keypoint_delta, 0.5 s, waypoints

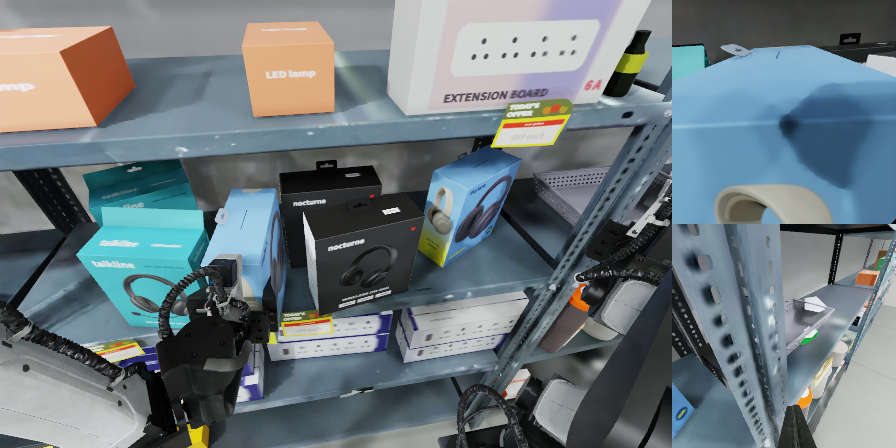R 485 345 382, 64 19 75, 76 1 -65, 0. L -149 406 327, -3 8 100, 100 5 2, 77. Camera 547, 0 65 76, 100 0 0

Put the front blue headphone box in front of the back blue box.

R500500500 L503474505485493501511499500
